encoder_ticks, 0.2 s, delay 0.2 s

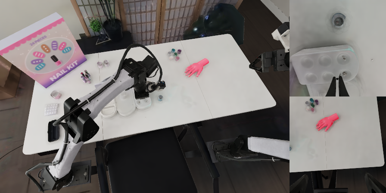R joints -14 76 100 -85 -6 -10, 269 -445 326, 49 0 -87, -2 -100 -1, 92. L joints -50 142 138 -77 5 41, 325 1 92, 4 -16 -99, -100 1 -4, 3. Camera 14 39 724, 43 -6 -90, -14 -99 0
1891,2918,3183,1078,1978,1929,92,1482,3669,3617,1167,2100,2513,3

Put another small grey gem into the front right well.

1891,2918,3183,1078,1978,1929,92,1472,3723,3652,1165,2125,2493,0
